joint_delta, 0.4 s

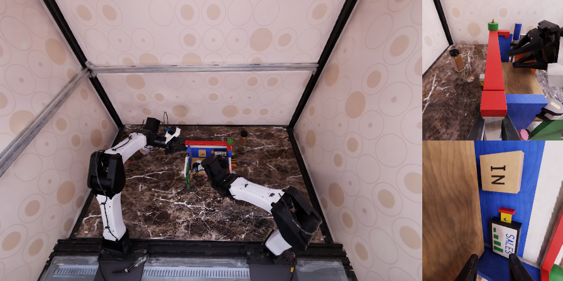R joints 46 88 52 -1 41 -62, 360 -92 164, 89 -3 -46, 46 -5 89, 34. L joints -10 120 95 -38 72 62, 423 73 192, -1 -96 -27, -100 2 0, 20. Camera -121 -72 885, 64 2 -77, 2 -100 -1

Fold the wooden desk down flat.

R475496497561477427501 L500500500500500500480
